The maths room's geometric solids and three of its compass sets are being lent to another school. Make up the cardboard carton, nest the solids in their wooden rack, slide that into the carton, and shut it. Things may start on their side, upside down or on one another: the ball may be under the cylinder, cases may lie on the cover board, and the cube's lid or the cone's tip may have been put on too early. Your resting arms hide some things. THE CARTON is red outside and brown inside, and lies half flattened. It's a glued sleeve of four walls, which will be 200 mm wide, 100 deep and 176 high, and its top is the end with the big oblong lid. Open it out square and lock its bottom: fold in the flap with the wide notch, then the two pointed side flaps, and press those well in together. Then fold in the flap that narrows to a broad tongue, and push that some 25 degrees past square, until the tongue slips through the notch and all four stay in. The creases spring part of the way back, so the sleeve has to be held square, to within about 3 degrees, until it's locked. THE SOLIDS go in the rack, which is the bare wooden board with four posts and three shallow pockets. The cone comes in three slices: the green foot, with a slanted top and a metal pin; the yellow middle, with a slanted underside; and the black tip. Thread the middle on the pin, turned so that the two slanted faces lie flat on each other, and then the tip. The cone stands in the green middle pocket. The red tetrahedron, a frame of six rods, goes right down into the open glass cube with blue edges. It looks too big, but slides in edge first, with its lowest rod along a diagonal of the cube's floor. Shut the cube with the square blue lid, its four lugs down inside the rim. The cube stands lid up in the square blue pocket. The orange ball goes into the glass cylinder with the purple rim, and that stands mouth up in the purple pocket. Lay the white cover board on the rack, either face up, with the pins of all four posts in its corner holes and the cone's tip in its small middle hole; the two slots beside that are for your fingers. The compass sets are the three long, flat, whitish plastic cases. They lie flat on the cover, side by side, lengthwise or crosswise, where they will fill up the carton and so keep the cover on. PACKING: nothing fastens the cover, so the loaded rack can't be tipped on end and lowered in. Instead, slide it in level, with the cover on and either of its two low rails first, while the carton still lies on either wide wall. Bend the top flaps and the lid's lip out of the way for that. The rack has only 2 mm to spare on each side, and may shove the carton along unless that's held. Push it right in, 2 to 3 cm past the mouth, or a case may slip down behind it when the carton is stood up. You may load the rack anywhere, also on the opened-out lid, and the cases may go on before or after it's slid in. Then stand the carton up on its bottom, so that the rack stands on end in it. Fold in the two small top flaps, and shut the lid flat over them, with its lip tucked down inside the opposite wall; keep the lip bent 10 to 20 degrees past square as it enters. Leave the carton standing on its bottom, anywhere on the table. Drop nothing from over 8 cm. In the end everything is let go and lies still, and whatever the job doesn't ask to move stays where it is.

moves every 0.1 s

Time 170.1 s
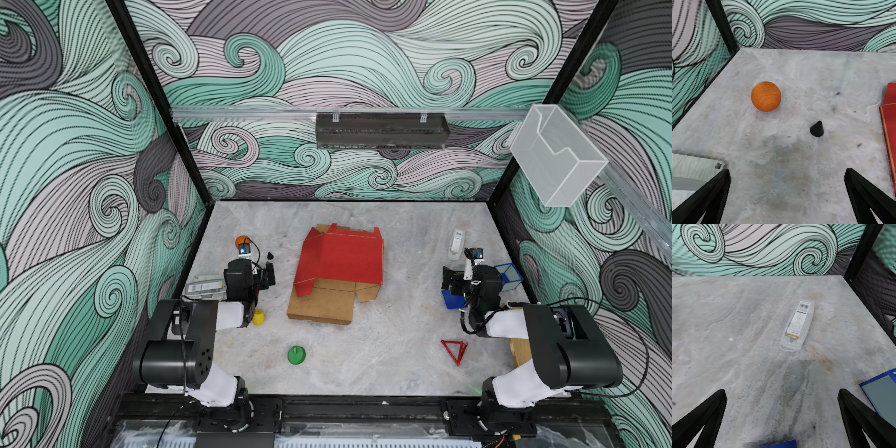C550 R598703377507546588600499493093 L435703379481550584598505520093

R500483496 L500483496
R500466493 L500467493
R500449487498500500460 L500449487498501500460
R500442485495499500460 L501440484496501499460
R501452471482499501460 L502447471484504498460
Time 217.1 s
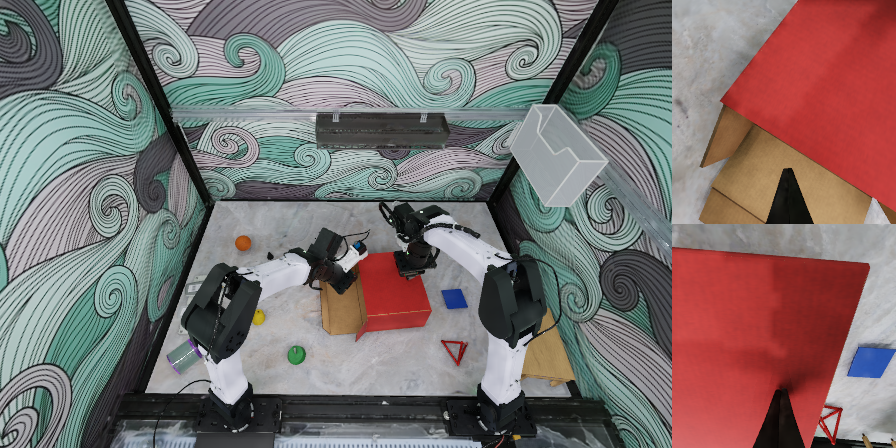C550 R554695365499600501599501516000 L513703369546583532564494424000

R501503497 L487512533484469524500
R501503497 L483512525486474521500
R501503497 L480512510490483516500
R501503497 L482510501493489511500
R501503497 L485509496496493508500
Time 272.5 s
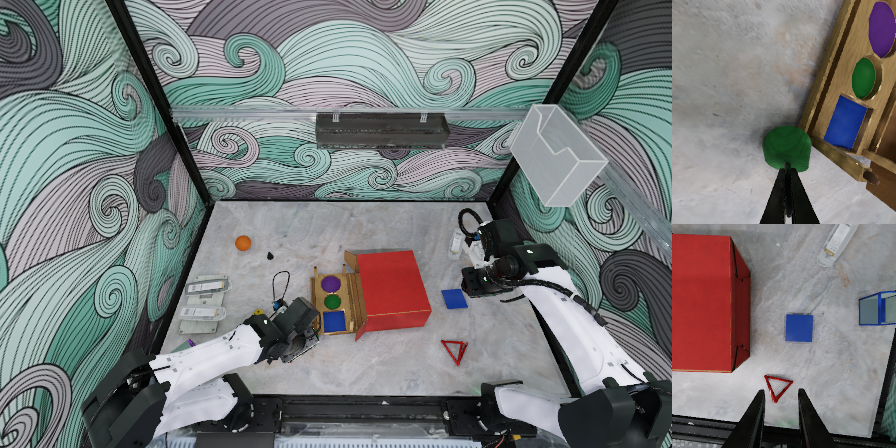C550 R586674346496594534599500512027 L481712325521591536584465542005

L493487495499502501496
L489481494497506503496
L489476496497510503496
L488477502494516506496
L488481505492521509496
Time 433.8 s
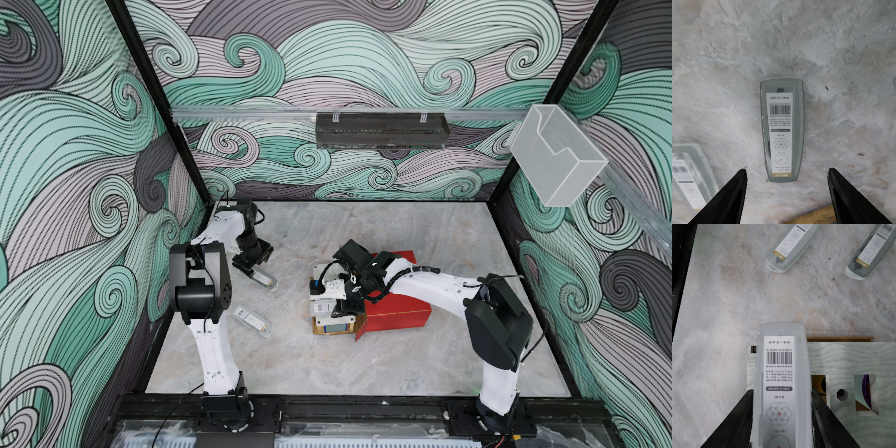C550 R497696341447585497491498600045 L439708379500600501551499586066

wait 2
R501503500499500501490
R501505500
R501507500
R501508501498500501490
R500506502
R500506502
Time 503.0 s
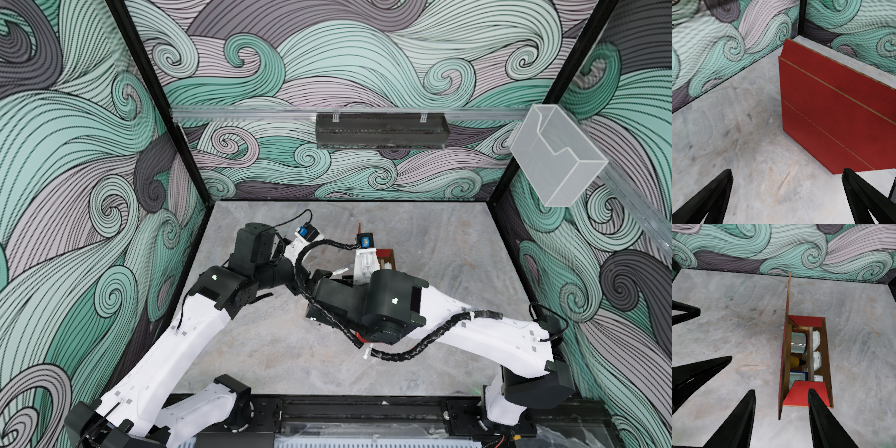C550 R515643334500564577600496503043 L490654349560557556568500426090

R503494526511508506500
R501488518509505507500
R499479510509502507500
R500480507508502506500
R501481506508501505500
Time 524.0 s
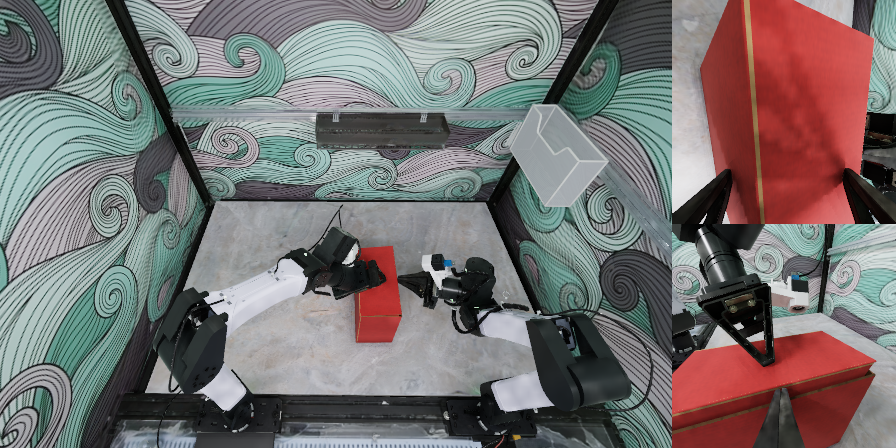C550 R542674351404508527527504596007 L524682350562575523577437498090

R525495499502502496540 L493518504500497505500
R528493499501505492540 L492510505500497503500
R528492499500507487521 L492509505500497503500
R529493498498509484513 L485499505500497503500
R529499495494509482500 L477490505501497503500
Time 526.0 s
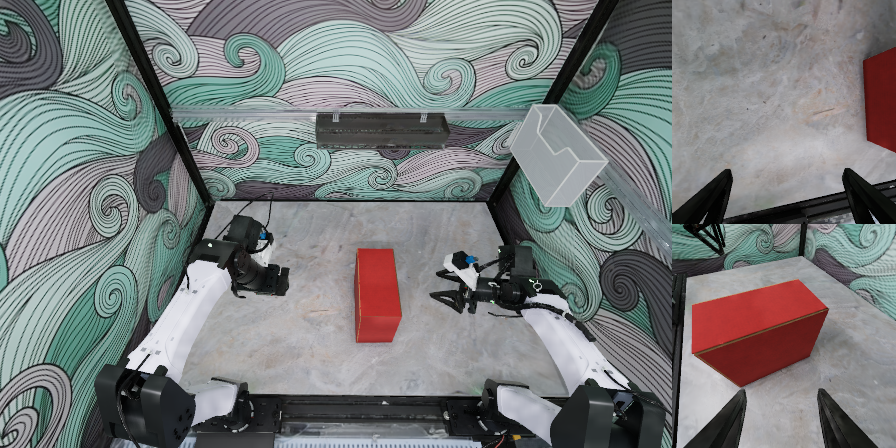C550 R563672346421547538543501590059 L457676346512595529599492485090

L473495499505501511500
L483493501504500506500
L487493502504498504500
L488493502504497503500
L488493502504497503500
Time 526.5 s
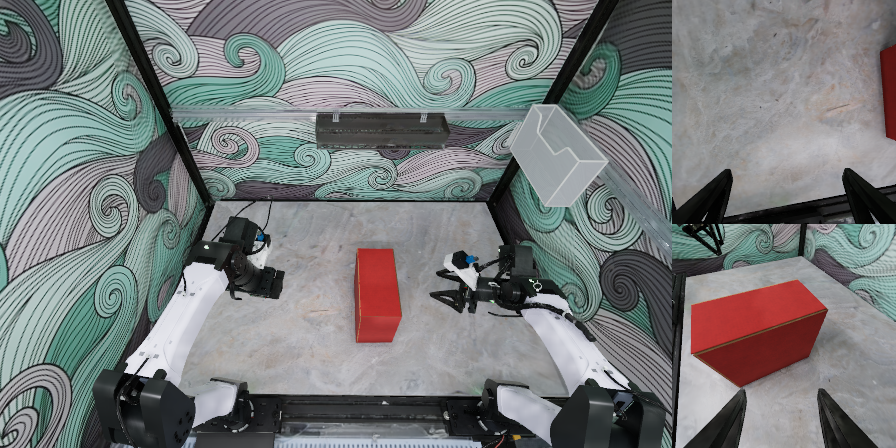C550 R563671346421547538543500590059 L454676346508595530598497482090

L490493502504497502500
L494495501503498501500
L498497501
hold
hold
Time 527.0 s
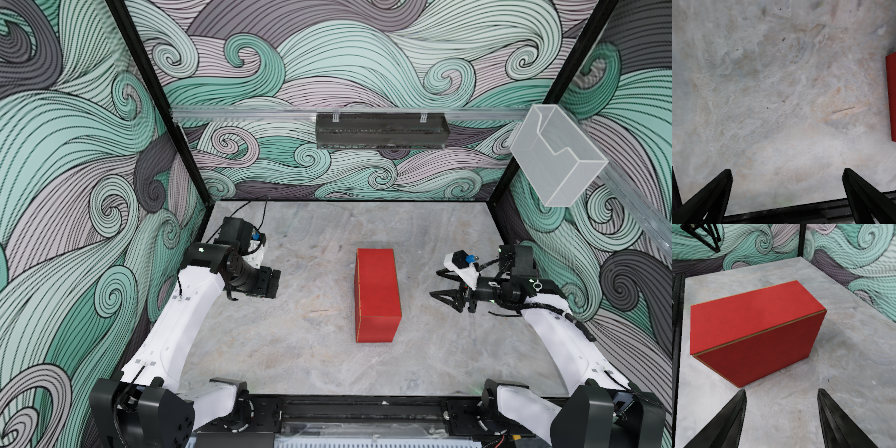C550 R563671346421547538544500590059 L452675346505594533599500484090

hold
hold
hold
hold
hold
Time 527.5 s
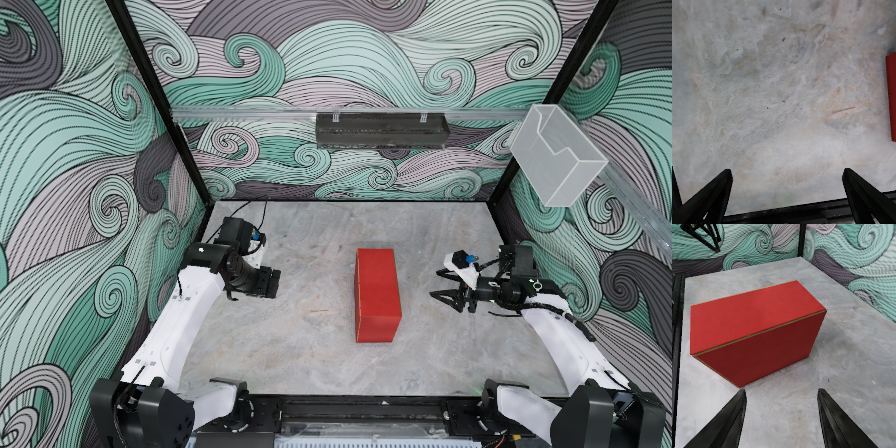C550 R563671346421547538544500590059 L452675346505594533599500484090

hold
hold
hold
hold
hold
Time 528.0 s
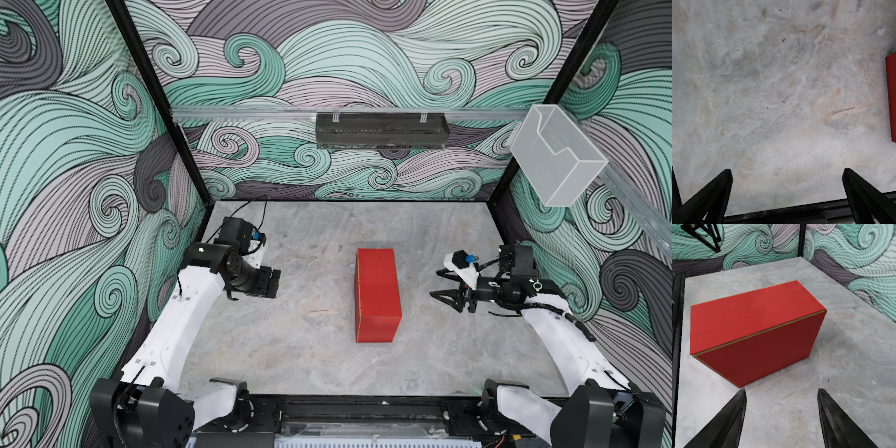C550 R563671346421547538544500590059 L452675346505594533599500484090

done
